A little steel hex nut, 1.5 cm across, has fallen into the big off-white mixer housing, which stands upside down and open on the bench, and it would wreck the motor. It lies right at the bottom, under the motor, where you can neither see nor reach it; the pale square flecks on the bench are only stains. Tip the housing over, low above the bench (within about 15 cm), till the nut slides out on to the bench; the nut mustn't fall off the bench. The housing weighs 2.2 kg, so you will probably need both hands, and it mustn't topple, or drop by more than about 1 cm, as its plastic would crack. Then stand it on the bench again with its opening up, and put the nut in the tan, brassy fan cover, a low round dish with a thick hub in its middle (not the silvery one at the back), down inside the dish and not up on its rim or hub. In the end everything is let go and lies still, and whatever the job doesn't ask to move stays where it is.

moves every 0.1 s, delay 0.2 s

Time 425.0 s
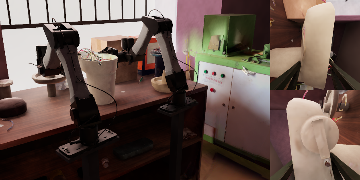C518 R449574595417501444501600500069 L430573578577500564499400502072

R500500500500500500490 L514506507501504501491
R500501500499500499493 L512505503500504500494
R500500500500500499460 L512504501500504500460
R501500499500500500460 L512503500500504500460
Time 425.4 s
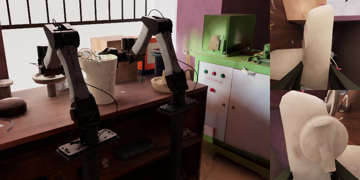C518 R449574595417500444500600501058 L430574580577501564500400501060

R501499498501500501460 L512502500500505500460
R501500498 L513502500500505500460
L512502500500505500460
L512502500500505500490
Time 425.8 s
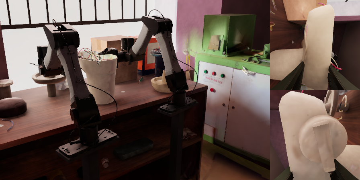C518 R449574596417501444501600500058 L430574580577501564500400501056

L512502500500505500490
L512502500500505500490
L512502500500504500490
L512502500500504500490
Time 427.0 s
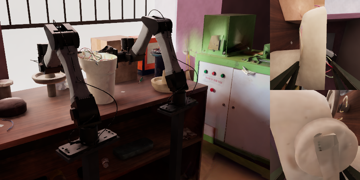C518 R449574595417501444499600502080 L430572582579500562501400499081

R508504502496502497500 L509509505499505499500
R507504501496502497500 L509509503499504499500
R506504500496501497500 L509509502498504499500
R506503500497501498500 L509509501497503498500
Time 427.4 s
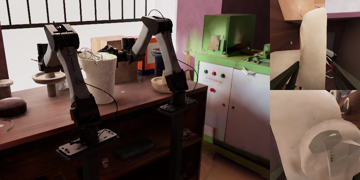C518 R449573596416500445498600504080 L430572583580500560502400498081

R506502500497501498500 L509508501498503499500
R506502499497501498500 L509509501498503499500
R504500499498500498500 L509509501498503499500
R503498500 L509508500498503499500
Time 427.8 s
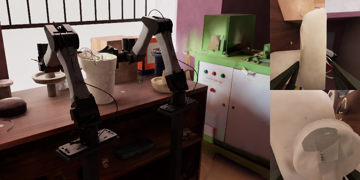C518 R450574596416501446499600502080 L430572584580500560501400499081

R502496500 L508508500498503498500
R502494500503500503500 L508508500498503498500
R501495500503500502500 L508508500497503498500
R500498499 L508508499495502497500
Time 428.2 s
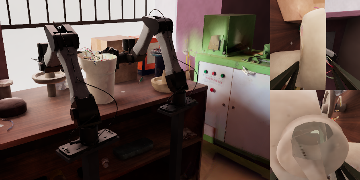C518 R451575596416501446501600500080 L430572584580500559503400497081

R500501499 L508508499495502497500
L508508498496503498500
L508508498497503498500
L508506498498503499500
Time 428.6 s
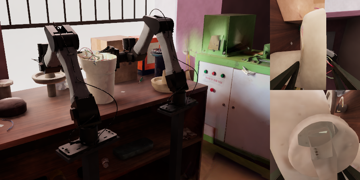C518 R451574596416501446501600500080 L430572584580500559502400498081

L507505498
L507505498
L507505498
L507505498
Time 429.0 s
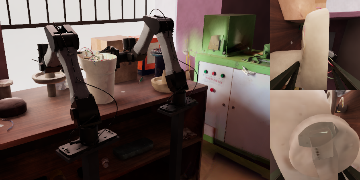C518 R451574596416501446501600501080 L431573584581501559501400500081

L507505498
R502500503500500500512 L499506499499500499508
R504500505499501500512 L491506500498499499508
R505499506500502500506 L491508505497499498507
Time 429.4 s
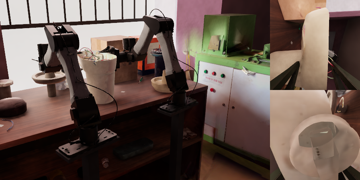C518 R451574596416501446501600501083 L431572584581501559502400499083

R507500507499503500500 L487508510498498498500
R508501507498504499500 L487506510499499499500
R507502505497503498500 L490506509496499498500
R506504503495503497500 L493505506496499498500
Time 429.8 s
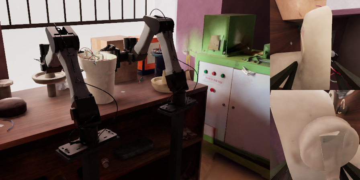C518 R452573597415501447498600504091 L432573587582500557502400497091

R505503502496502498500 L491504503
R505502501497502498500 L490504502500498500500
R505503501496502497500 L490505502499498500500
R504503501496502497500 L492505502499499499500
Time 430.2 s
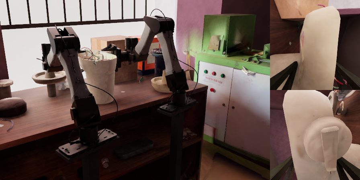C518 R453573598415500448498600504091 L434573590584500555501400500091

R504502501 L492503502
R503501502 L490502500
R503501502 L488503499497497498500
R503502502 L486504498497497498500
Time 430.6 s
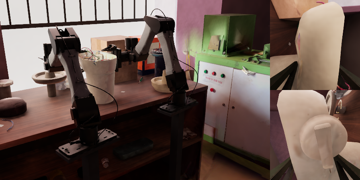C518 R453574598415501448500600501091 L436573591585500553502400498091

R503502501 L486504498497497499500
L486505498497497499500
L486503498499497500500
L487499499502497501500
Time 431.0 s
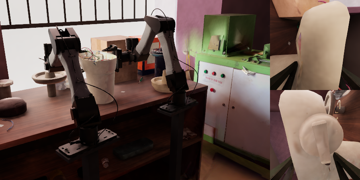C518 R454574598414501448500600501091 L436574591585500553500400501091

L489499499
L490501499
L492502499497498498500
L496502500
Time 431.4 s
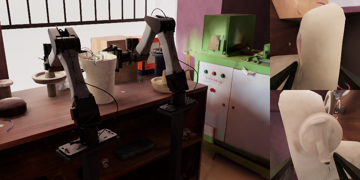C518 R455574598414501449500600500091 L435573591584500554502400498091

L499502500
L500503500
L500503500
L500502500
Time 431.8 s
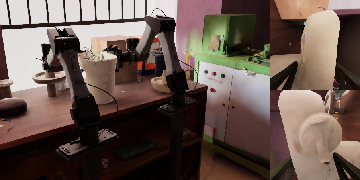C518 R455574598414501449500600500091 L433573590584500555500400500091

hold
hold
hold
R500499500500500500485 L500501500500500500487
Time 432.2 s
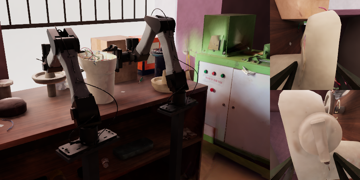C518 R455574598414501449500600500091 L433574590584500555500400501091

R500499500500500500485 L501501500500500500487
R500499500500500500482 L500501500500500500485
R500500500500500500488 L500501500500500500491
R500500500500500500488 L501501500500500500490
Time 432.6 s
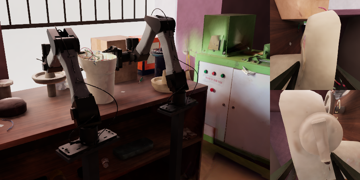C518 R455574598414501449500600501074 L433574590584500555500400501077

R500500500500500500493 L500500499500500500493
R500500500500500500490 L501499499500500500491
R499500500500500500493 L501497499501500501494
R499501501500500500460 L501496499501500501460
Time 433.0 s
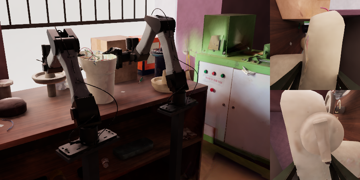C518 R455573598414501449500600501059 L433575591584500555500400501064

R500501500500500500460 L501496499501500501460
R500501500500500500460 L501496499501501501460
L501496499
L501495499
